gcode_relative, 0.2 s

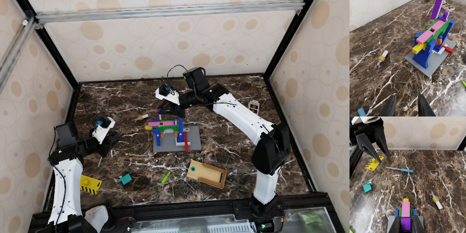R 349 69 261, 2 87 -48, 100 -1 1, 12. L 278 252 200, 57 -64 -52, -74 -67 1, 28. Camera -113 46 927, 54 -4 -84, -7 -100 0

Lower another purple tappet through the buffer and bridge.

T1 G91 G1 X-1.3 Y0.0 Z-6.0 A-0.1 B1.2 C0.2 S0.0
